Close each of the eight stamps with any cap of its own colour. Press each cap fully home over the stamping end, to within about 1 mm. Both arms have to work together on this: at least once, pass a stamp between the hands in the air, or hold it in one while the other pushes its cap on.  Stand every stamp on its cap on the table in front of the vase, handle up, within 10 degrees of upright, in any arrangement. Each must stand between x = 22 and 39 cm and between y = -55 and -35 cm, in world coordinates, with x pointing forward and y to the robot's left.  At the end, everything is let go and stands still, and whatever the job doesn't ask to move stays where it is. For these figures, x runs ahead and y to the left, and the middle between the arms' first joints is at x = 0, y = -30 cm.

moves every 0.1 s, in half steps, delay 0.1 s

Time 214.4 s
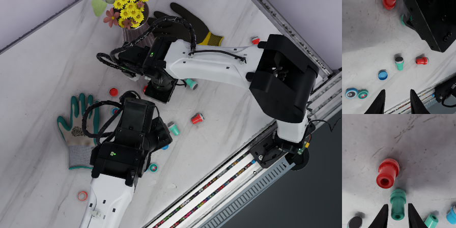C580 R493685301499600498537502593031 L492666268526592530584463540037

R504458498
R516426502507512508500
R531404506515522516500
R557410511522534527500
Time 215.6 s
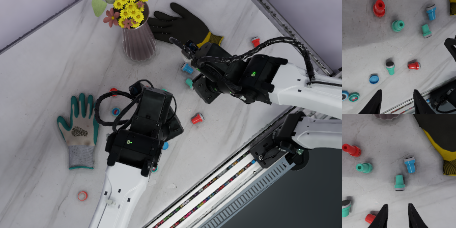C580 R521670305465589530572505569031 L499665275518594530585470543047

R510476533521530556500 L491622488459474537500
R485474524514516541500 L467576470471480525500
R481480516509508527500 L463538479484486518500
R482482511507504518500 L473522489490490513500
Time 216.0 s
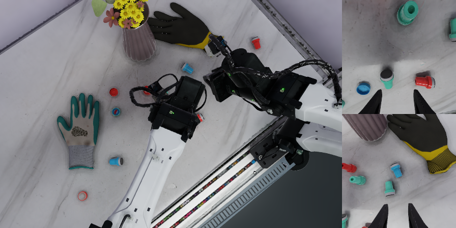C580 R526670309453577543580516558031 L504679276503599516584489554047

R487488508505502514500 L477522490490494510500
R490492503504500511500 L480522490490494510500
R493494502503500510500 L481522488490496507500
R494494501502500507500 L483524490490496507500
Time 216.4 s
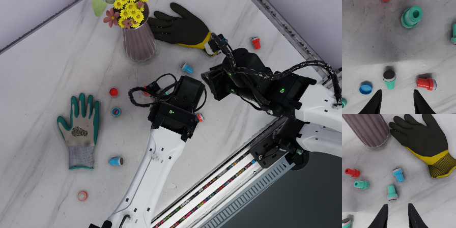C580 R524669310450574545579518558031 L503679276500599516583491556047

R496494502 L487522490491498506500
R496496502 L492516494495498504500
L500504497
hold
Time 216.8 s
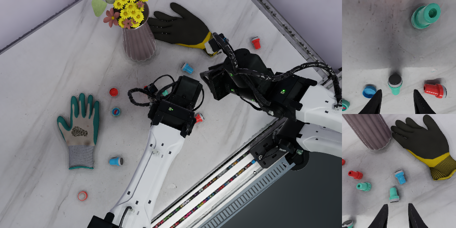C580 R524668310448572546579520558031 L501682275497599512582495557047

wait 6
L498518499496498502500
L495538496490496503500
L495552496489496504500
L495560496486496505500
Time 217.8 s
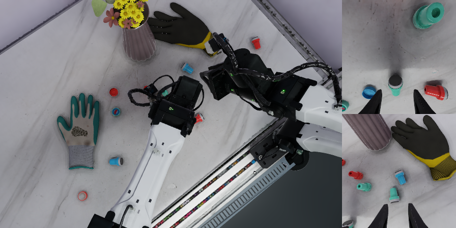C580 R524668310448572546579520558031 L501684275497599510581497558047

L497544500490498503500
L498528503
L500512507
L500506507
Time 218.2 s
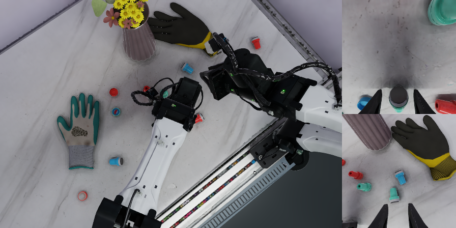C580 R524668310448572546579520558031 L500690274494600505581501559047

L498506506
L499506504
L499506504500498500466
L499506504500498500466
